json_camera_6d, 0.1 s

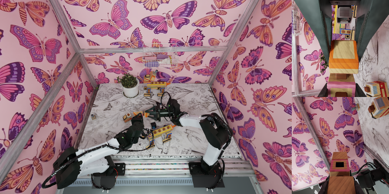R 8 113 826, -99 6 9, 10 84 53, 31. L -36 127 808, 18 -56 81, 10 83 55, 31. Camera 908, -2 -62 -79
{"right": {"position": [0.008, 0.113, 0.826], "rotation": [0.045, -0.538, 0.842, 0.102, 0.841, 0.532], "gripper": 0.031}, "left": {"position": [-0.036, 0.127, 0.808], "rotation": [0.978, 0.013, -0.207, 0.104, 0.831, 0.546], "gripper": 0.031}}

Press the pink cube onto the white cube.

{"right": {"position": [0.005, 0.111, 0.823], "rotation": [0.034, -0.544, 0.838, 0.100, 0.836, 0.539], "gripper": 0.000}, "left": {"position": [-0.033, 0.125, 0.807], "rotation": [0.974, 0.020, -0.226, 0.110, 0.831, 0.545], "gripper": 0.000}}
